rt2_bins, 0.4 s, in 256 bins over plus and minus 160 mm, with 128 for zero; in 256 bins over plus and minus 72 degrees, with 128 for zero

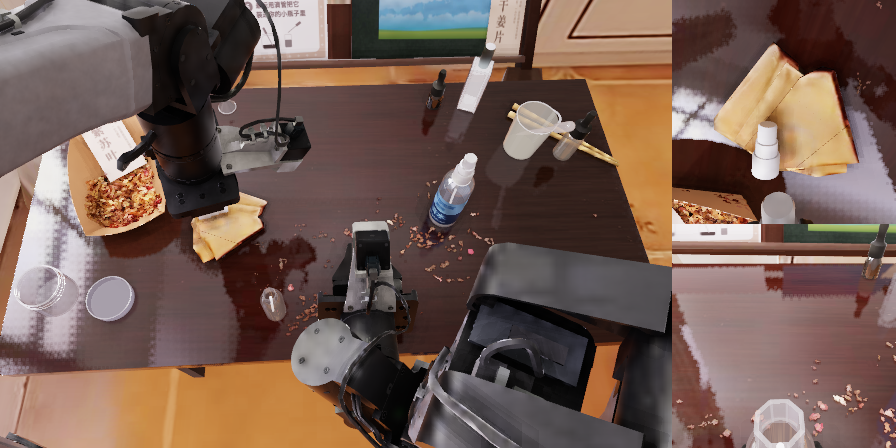R 252 -46 35, 95 -1 -30, 0 -100 1, 24. L 305 130 86, 10 10 -99, -94 -31 -12, 19. Camera 49 -2 551, 42 -2 -91, -3 -100 2

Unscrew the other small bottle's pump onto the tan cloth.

0 128 129 127 128 128 129 80 128 130 122 129 131 128 241
